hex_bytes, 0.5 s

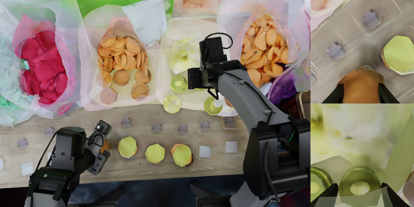R 159 733 291, -1 95 31, 100 1 2, 68. L -183 715 49, 18 92 35, 86 2 -51, 53. Camera 761, -1 96 27, 100 1 0

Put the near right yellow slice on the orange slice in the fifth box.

8008008008008008003F07E37FB80C80F7F47FD7D9
